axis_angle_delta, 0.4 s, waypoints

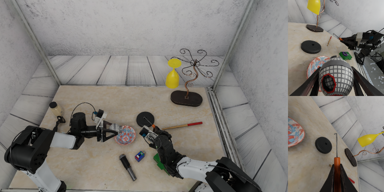R 307 -131 136, 93 20 -29, 35 -60 72, 13. L 302 83 132, 16 -98 -15, -83 -22 51, 64. Camera -131 -80 895, 66 2 -75, 2 -100 -1

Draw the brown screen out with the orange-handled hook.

right position: 2.0 3.0 2.0; rotation: -0.26 -0.57 0.78 24.0; gripper: 0.0
left position: 1.0 1.2 -1.2; rotation: -0.10 -0.99 -0.04 18.8; gripper: 5.4
